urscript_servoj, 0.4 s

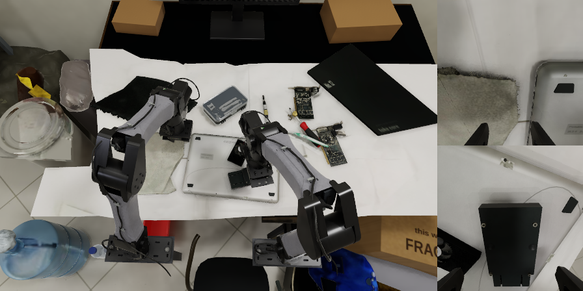R joints 22 89 63 -63 0 97, 243 -128 84, -1 0 -100, -97 -25 1, 92. L joints -16 115 89 -63 1 -12, 363 128 54, -2 0 -100, -8 -100 0, 44. Camera -41 -26 899, 41 2 -91, 3 -100 -1
servoj([0.3794, 1.5615, 1.1031, -1.1080, 0.0082, 1.6948]) # right
rq_move(0) # right
servoj([-0.2790, 2.0139, 1.5448, -1.1034, 0.0142, -0.2030]) # left
rq_move(133) # left

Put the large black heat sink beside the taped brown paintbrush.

servoj([0.3811, 1.5818, 1.0366, -1.0208, 0.0092, 1.6871]) # right
rq_move(15) # right
rq_move(135) # left
